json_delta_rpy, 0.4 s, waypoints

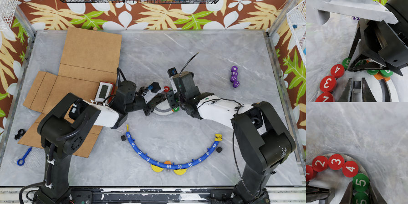R 410 -92 26, 57 25 -79, 40 -92 0, 25. L 383 -46 38, 36 -86 -35, -93 -38 -1, 11. Camera -4 -2 854, 41 -1 -91, -1 -100 0

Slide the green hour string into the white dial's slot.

{"right": {"position": {"x": 8.3, "y": 6.0, "z": -0.4}, "rotation": {"roll": 1.3, "pitch": -2.0, "yaw": 16.6}, "grip": 0.00}, "left": {"position": {"x": 0.2, "y": -10.6, "z": -0.2}, "rotation": {"roll": -0.9, "pitch": 0.0, "yaw": -1.1}, "grip": 0.00}}
